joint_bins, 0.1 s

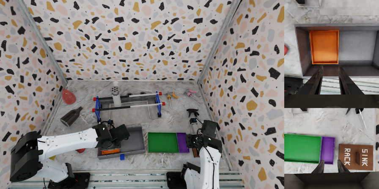R joints -23 45 34 -55 -12 -25, 184 -344 109, 47 3 -88, 7 -100 0, 35. L joints -62 86 56 -55 -16 -68, 167 91 95, 30 4 -95, 11 -99 -1, 35. Camera -128 -58 873, 64 -2 -77, -1 -100 1

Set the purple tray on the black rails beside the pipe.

125 125 124 128 128 127 94 128 129 129 128 128 128 94
